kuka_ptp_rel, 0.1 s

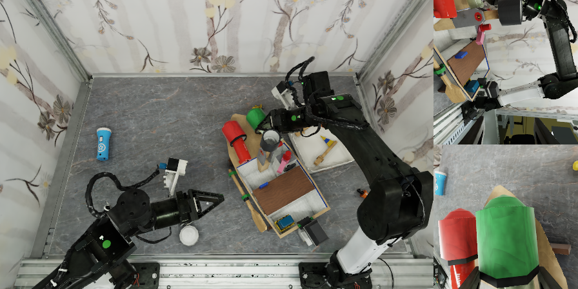R joints 12 105 93 -49 -35 5, 407 -121 168, 22 64 -74, 33 -76 -56, 56. L joints -45 43 33 0 28 -78, 152 39 268, 28 -94 -18, -10 -21 97, 54. Camera 2 36 858, 45 0 -89, 0 -100 0

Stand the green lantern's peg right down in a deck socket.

R: PTP_REL {A1 -0.37, A2 -1.30, A3 -1.38, A4 -0.47, A5 0.24, A6 -0.93}
R: GRIP(29.5)
L: GRIP(54.2)
